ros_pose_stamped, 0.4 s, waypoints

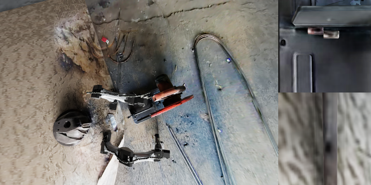R 504 -112 18, 18 38 -91, 94 20 27, 10. L 294 247 140, 41 25 -88, 51 -86 0, 61. Camera 273 96 1194, -3 20 -98, 99 16 0
right_pose: {position: {x: 0.5039, y: -0.1120, z: 0.0185}, orientation: {x: -0.598, y: -0.773, z: -0.210, w: 0.044}}
right_gripper: {position: 0.0098}
left_pose: {position: {x: 0.2935, y: 0.2467, z: 0.1397}, orientation: {x: -0.934, y: -0.258, z: -0.238, w: 0.067}}
left_gripper: {position: 0.0607}

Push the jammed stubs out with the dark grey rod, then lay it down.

right_pose: {position: {x: 0.5006, y: -0.1134, z: 0.0177}, orientation: {x: -0.600, y: -0.772, z: -0.206, w: 0.050}}
right_gripper: {position: 0.0002}
left_pose: {position: {x: 0.2935, y: 0.2472, z: 0.1388}, orientation: {x: -0.933, y: -0.261, z: -0.237, w: 0.068}}
left_gripper: {position: 0.0615}
